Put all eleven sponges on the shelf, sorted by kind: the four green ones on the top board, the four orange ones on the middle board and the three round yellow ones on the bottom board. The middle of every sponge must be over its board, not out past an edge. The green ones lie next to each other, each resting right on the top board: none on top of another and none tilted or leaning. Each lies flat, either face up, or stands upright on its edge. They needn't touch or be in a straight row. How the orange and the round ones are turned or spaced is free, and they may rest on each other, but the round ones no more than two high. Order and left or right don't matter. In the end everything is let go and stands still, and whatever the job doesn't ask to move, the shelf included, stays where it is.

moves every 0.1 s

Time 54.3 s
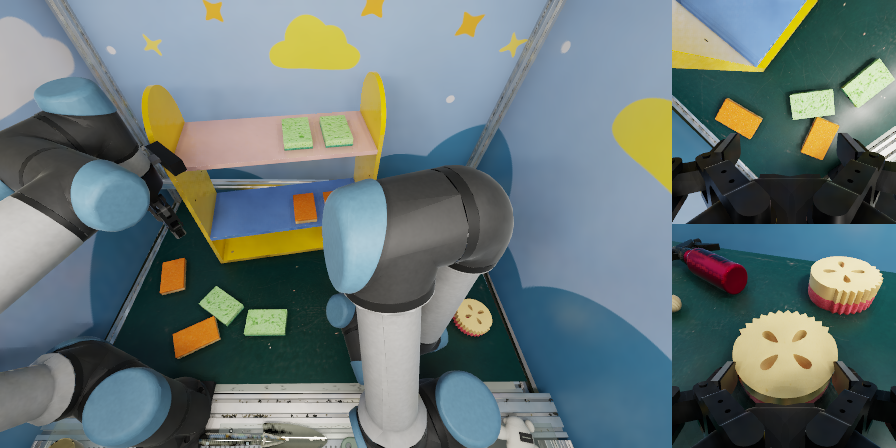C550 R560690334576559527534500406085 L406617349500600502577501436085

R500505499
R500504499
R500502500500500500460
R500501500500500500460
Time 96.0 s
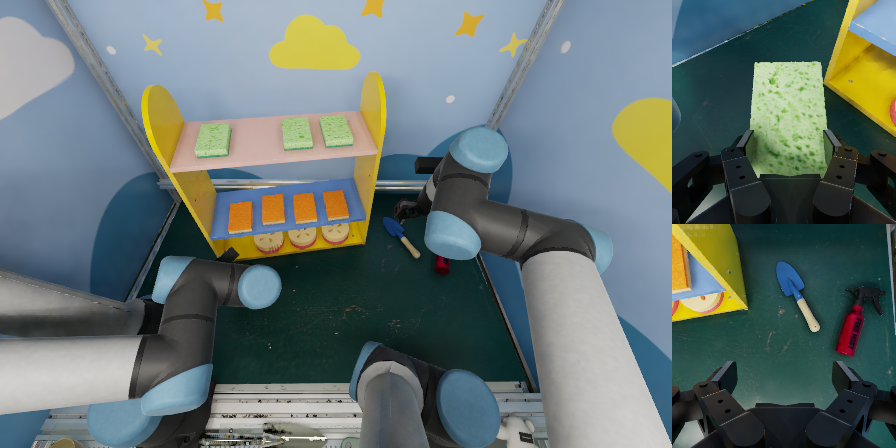C550 R552626362500595531600500500085 L427658335446575537557500582058

L523424511504509505490
L523425512504510505490
L522424514504511505490
L522425515504512504490
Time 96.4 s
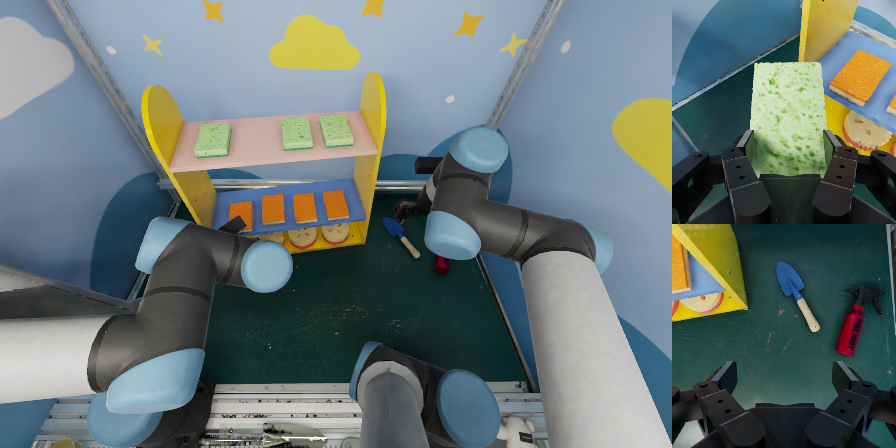C550 R552626362500595531600500500085 L435630339447570548567500574058

L521426519503513503490
L521426522503514502490
L520429529501515501490
L520431534500516500490
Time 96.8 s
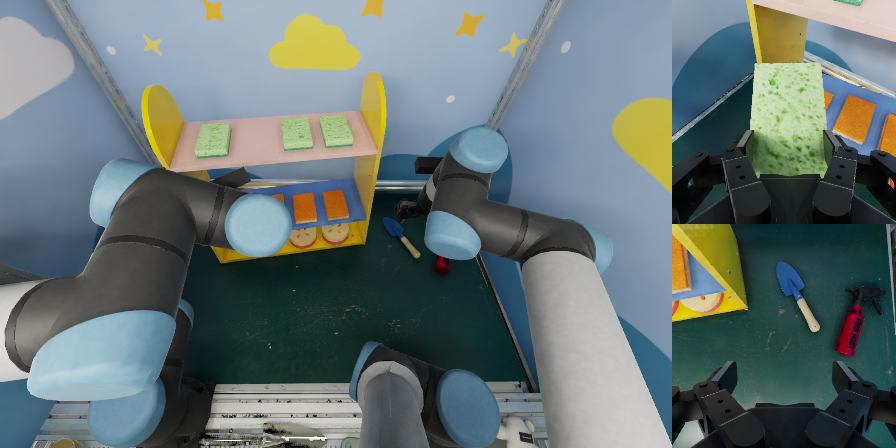C550 R552626362500595531600500500085 L443604348455567559579500561057

L518439544498518499490
L517445551498519499490
L512461558495518498490
L510471562493517497490
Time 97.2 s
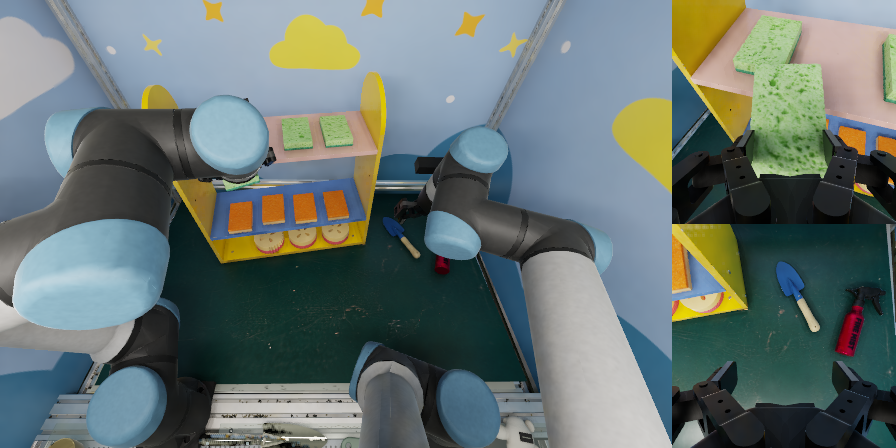C550 R552626362500595531600500500085 L448586367471571564591500541057

L507486562491516496490
L506494561491516497490
L504504553491513498490
L502509548492511498490
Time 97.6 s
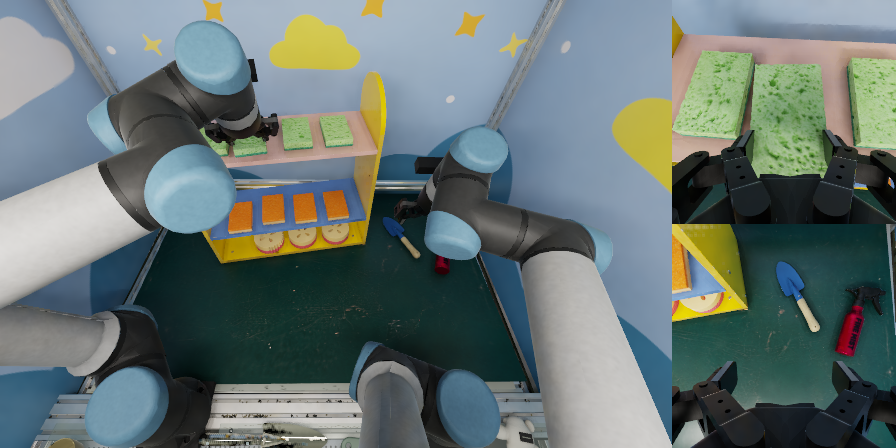C550 R552626362500595531600500500085 L450584388485579560597500524057

L501514535494507498490
L500517526496506499490
L501514514498503500490
L500511507
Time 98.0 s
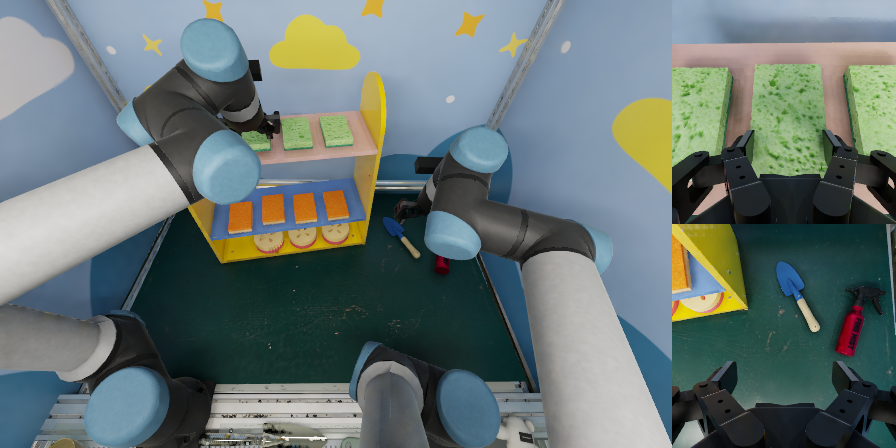C550 R552626362500595531600500500085 L451589396490581557598500517057

L500507502499500500528
L500505501499500500528
L500503500499500500528
L500502500500500500521
